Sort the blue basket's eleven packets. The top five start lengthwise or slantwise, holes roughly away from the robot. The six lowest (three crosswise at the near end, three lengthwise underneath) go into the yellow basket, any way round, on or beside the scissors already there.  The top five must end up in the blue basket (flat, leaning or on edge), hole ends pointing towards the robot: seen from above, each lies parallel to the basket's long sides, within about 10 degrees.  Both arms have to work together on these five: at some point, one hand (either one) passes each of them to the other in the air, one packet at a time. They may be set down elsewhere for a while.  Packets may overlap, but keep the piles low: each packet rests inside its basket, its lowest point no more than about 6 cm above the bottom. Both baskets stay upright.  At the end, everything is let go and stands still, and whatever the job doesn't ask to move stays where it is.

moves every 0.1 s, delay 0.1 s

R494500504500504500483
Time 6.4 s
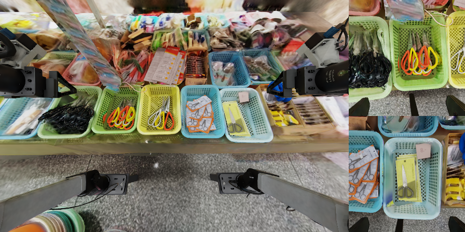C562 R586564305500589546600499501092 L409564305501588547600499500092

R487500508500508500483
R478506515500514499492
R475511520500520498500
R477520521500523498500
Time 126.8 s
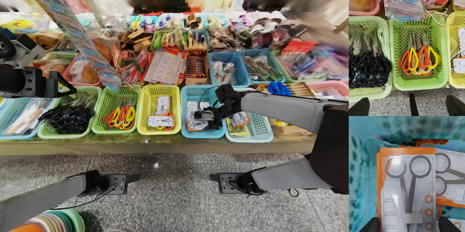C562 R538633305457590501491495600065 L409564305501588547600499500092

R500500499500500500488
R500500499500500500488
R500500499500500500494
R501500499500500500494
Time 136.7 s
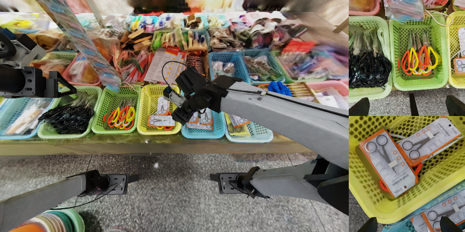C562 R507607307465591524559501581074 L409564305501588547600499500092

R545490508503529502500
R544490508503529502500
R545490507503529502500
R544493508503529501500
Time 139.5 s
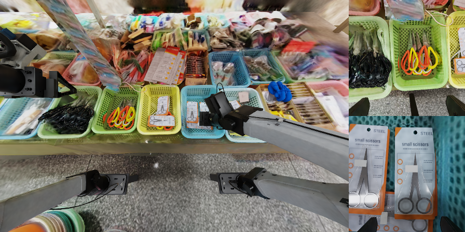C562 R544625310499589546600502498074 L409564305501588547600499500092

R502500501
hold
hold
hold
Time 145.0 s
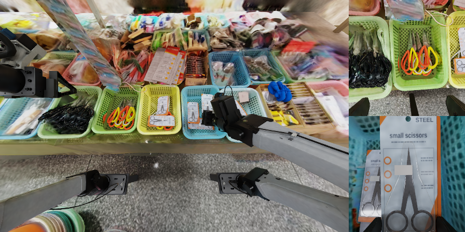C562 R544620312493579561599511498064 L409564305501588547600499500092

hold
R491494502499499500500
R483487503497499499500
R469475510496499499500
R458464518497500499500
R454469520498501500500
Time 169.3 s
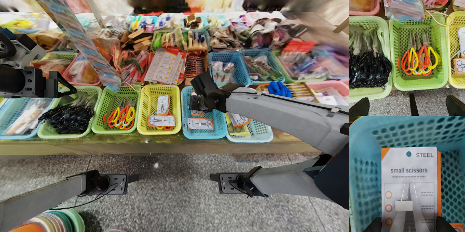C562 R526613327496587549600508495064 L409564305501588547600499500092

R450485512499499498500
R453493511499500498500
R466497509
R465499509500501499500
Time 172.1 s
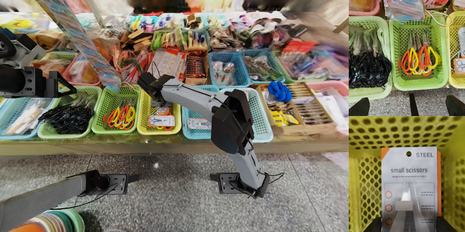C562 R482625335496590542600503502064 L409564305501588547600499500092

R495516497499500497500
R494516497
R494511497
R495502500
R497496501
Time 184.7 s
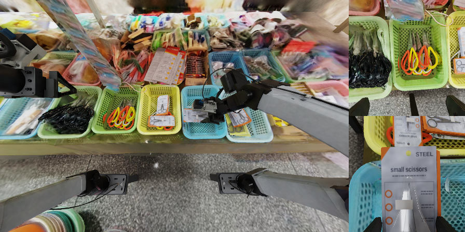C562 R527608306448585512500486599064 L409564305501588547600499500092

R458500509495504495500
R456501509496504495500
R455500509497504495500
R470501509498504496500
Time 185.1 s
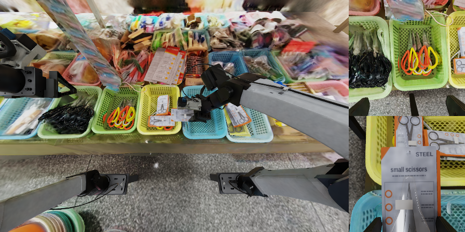C562 R513608306450587507499491600064 L409564305501588547600499500092

R470501509498504496500
R464501510498503496500
R453501510498502496500
R466503507499502497500
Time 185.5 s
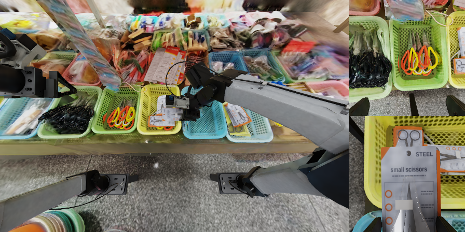C562 R502608307452588504498495600064 L409564305501588547600499500092

R469510507499503497500
R466515509499503496500
R459520509498502496500
R465527507498501496500
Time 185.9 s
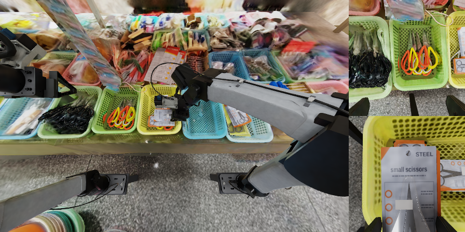C562 R493612307455589500498499600064 L409564305501588547600499500092

R475529508499502497500
R481527509500502497500
R484520508501501497500
R485518506
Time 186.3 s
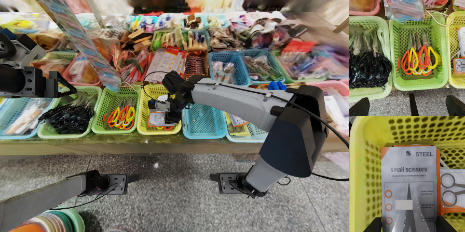C562 R488620307458590497498503600064 L409564305501588547600499500092

R484514507
R486514506
R488516505501501498500
R490516504
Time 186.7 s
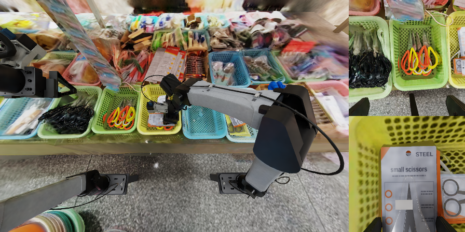C562 R486623308457590498498502600064 L409564305501588547600499500092

R491516504
R491515504
R491515503
R493516501
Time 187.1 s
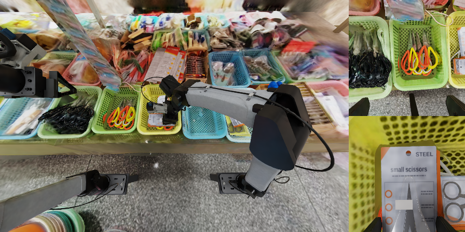C562 R485624309456590498498501600064 L409564305501588547600499500092

R494516500500500497500
R495515499500500497500
R496515499500500497500
R495513499500500497500
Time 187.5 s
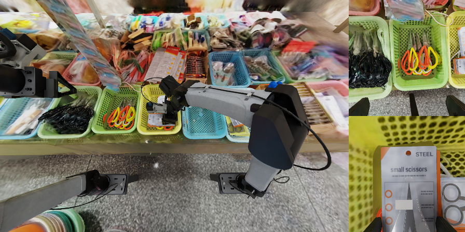C562 R485625309456590498498501600064 L409564305501588547600499500092

R495514499500500497500
R497511500500501497500
R498505502
R498499503
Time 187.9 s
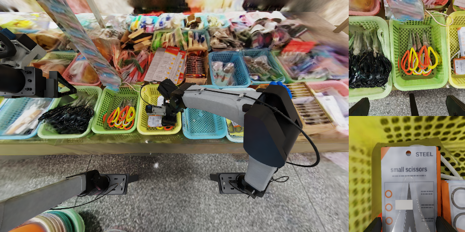C562 R484629308459591497498502600064 L409564305501588547600499500092

R498498503
R498498502
R498498502
R498498502
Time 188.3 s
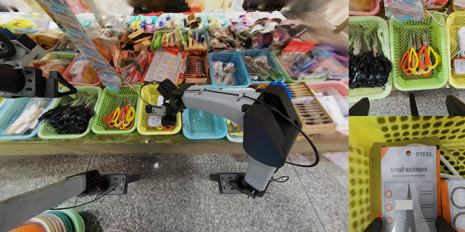C562 R484629308459591498499502600064 L409564305501588547600499500092

R498498502
R498498502
R499498501
hold
hold
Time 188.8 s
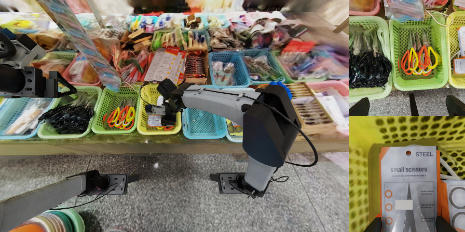C562 R484629309459591498499501600064 L409564305501588547600499500092

hold
R500499500500499500514
R500499500500499500513
R500499500500499500507
R501501499
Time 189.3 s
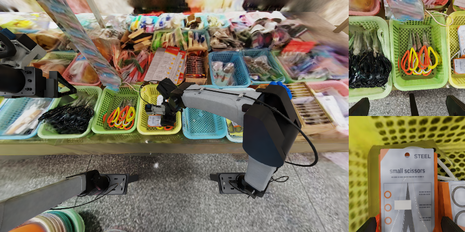C562 R484628309458591499499501600076 L409564305501588547600499500092

R501502498
R501501499
R501496499500500501500
R501491499501500502500
R501482499502500503500
R501474499503500505500
R513466499504505506500
R526460498504510506500
R526466498503510505500
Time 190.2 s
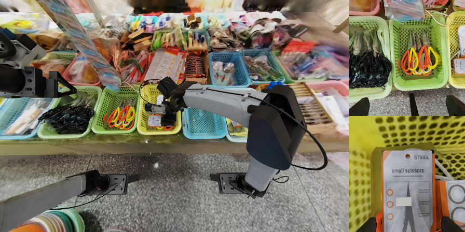C562 R485622307456590502500498600076 L409564305501588547600499500092

R532471501502514504500
R539477502501517503500
R546476500501519503500
R535478503502515503500
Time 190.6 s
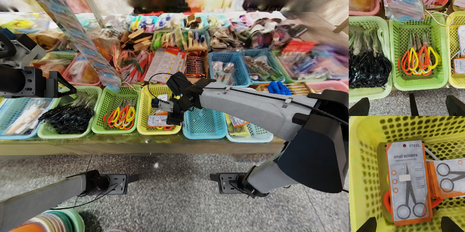C562 R495615308454588509513497599076 L409564305501588547600499500092

R535479502503515503500
R539483500502516502500
R547482499501519502500
R537483501502516502500
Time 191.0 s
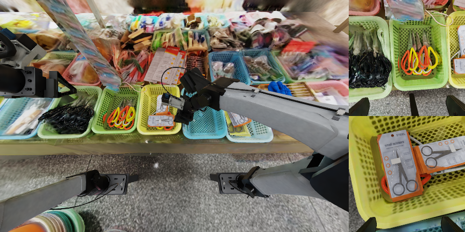C562 R505609308453586517526495596076 L409564305501588547600499500092

R539488500502514502500
R544496497500514501500
R552497497500516501500
R540496497501512501500
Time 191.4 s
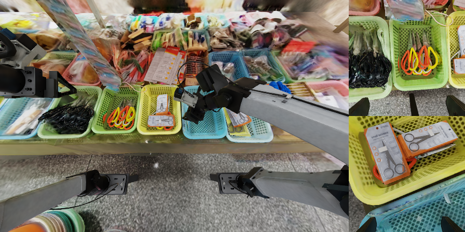C562 R517605309454585525539494592076 L409564305501588547600499500092

R539497496501511501500 L506502501500502500500
R543501495501512501500 L512505502501503500500
R550503494501513501500 L516507503501504500500
R537501494501510501500 L513507501500503500500
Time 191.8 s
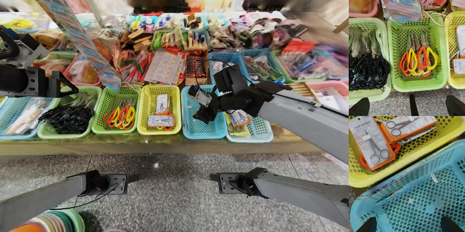C562 R530604310457584532551493586076 L412565306503588547600498497092

R535501493501508501500 L517507501501504500500
R539503492501508501500 L522509502501506500500
R547503492501510502500 L528511502501507500500
R534502491501507502500 L520509501501505501500
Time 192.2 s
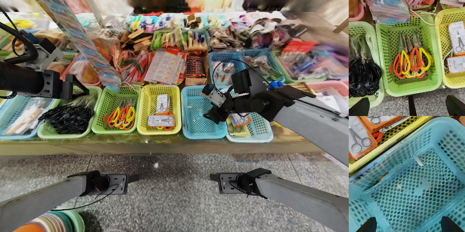C562 R542604311461583539561492579076 L419568307508588548599498488092

R532502490501506502500 L522510502501505501500
R536504490500507502500 L527512503502506501500
R543504490501509502500 L533515504501508501500
R531504490501506502500 L524512501500505501500
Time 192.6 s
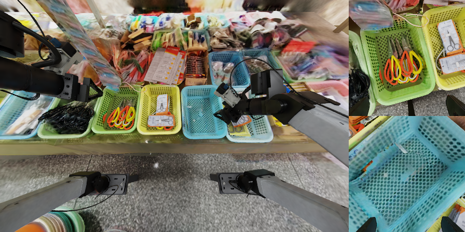C562 R555603311464582545569491572076 L429571309512587548598498478092

R530505489501506502500 L524512502501505500500
R533507490501507502500 L527514505502506500500
R540508490501510502500 L533517504501509501500
R528507490501507502500 L524513502500506501500
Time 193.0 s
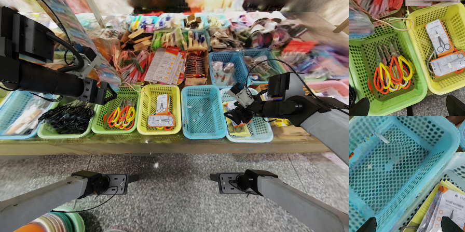C562 R568604311469581550576490564076 L439575311518585549595498469092

R527512490502507502500 L524514503500506501500
R529517491502509502500 L528518506500507501500
R536520491503512502500 L534523507499509501500
R525516492502509502500 L524520504498506502500
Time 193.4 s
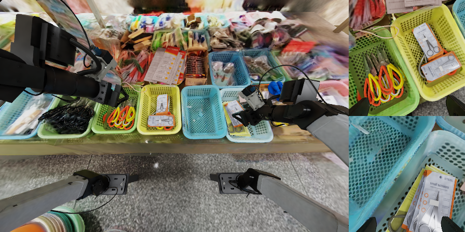C562 R579608311475580555584489554076 L450578313524584550591499459092

R521517492502508502500 L521518503498505502500
R519517493502508502500 L521515504499505501500
R520519492501509503500 L522516505499505501500
R516519492500508503500 L518517503498504501500
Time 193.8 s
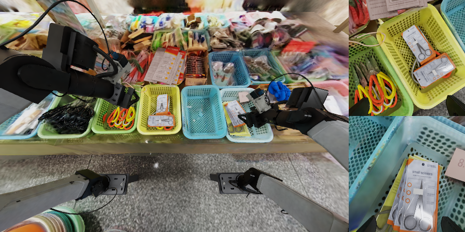C562 R587611311481578560588487545076 L457581315527583548588499452092

R510517492500506503500 L513515502498503501500
R507515492499505503500 L511513501499502501500
R506514492499504503500 L510512501499502501500
R507513493499505503500 L510512500498502502500
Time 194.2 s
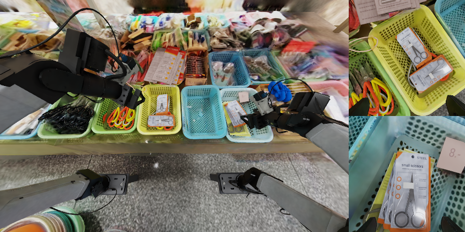C562 R591614311484577562590487541076 L461583316529583548586499449092

R506514492500505503500 L509512501498502502500
R506513492500504503500 L509511502499502501500
R505514492499505504500 L508509502500502501500
R504512493499504504500 L507510500
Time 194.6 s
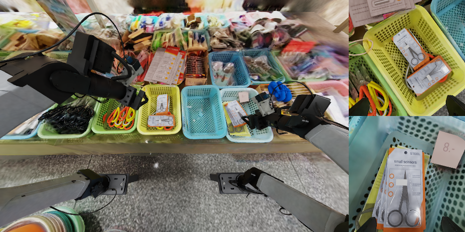C562 R594616311486577563592486537076 L464584316530583547585499447092

R501511492499503503500 L505510499
R499509492499502503500 L503510500
R498508493499502503500 L502509500
R498507493499502503500 L502508500
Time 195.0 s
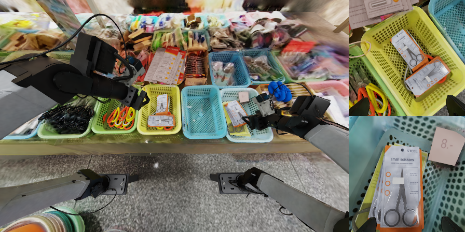C562 R595616310487577563592486536076 L465585316531583547584499446092

R498507493499502503500 L502508500
R498507493499502503500 L501508500
R499505495500502503500 L500507500
R499502497 L500504500
hold
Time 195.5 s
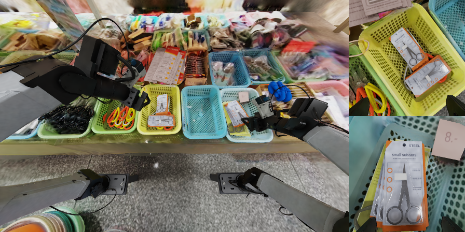C562 R594619309486577562593489535076 L465587316530584546584500446092

hold
R501497500
R501498501
hold
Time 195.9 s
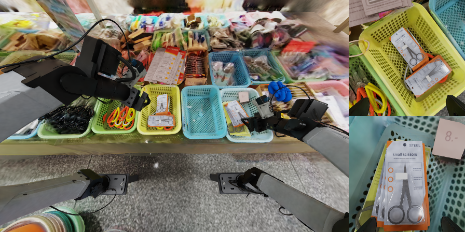C562 R594619309485577562593490534076 L465587316529584546584500446092

hold
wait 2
R500506500499499500500
R500510500
R499515498498499502500
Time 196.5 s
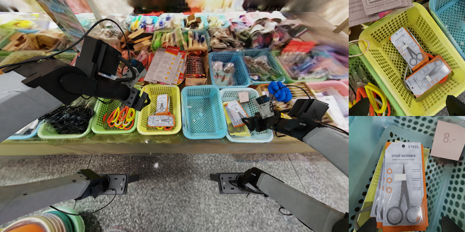C562 R595618309486576564593488534076 L465587316529584546584500446092

R498515497496499502500
R498514497496499502500
R499513498497499502500
R498514498497499502500
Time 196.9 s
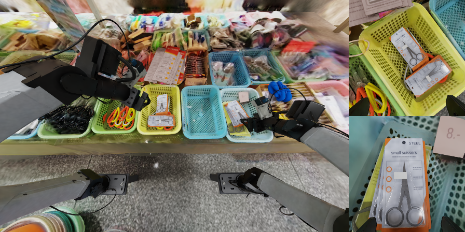C562 R595621309485577563593490534076 L465587316529584546584500446092

R498514497497499502500
R498513498497499502500
R499512498497499502500
R499510498498499501500
